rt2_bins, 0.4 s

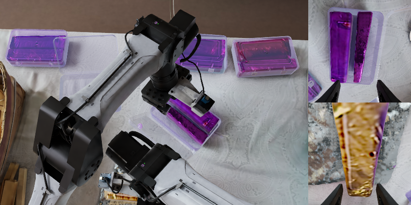R 167 -25 58, 0 0 -100, 100 -8 0, 51. L 378 -52 91, -11 -18 -98, -83 55 -1, 59. Camera 61 -27 816, 40 2 -92, 5 -100 0

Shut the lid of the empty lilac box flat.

0 129 128 139 127 126 124 115 155 151 131 126 123 151 18
